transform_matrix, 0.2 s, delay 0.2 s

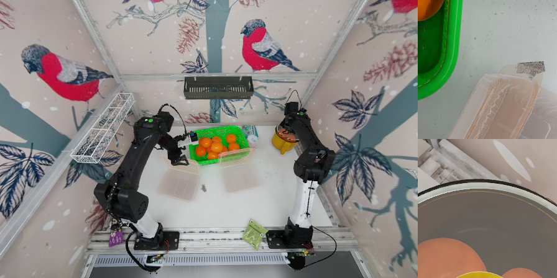R 561 -465 164, 42 -54 -73, -78 -63 1, 17. L 314 175 245, 5 -44 -89, -97 -24 7, 91. Camera -50 58 804, 64 0 -77, -1 -100 -1
right matrix: 0.465 -0.778 0.422 0.561 -0.561 -0.628 -0.540 -0.465 0.685 0.014 -0.728 0.164; gripper: 0.017
left matrix: 0.246 -0.968 0.049 0.314 -0.863 -0.242 -0.443 0.175 0.441 0.067 -0.895 0.245; gripper: 0.091

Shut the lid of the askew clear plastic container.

right matrix: 0.460 -0.772 0.438 0.563 -0.551 -0.635 -0.541 -0.466 0.696 0.008 -0.718 0.168; gripper: 0.010
left matrix: 0.227 -0.967 0.112 0.316 -0.851 -0.253 -0.460 0.176 0.473 0.009 -0.881 0.258; gripper: 0.092
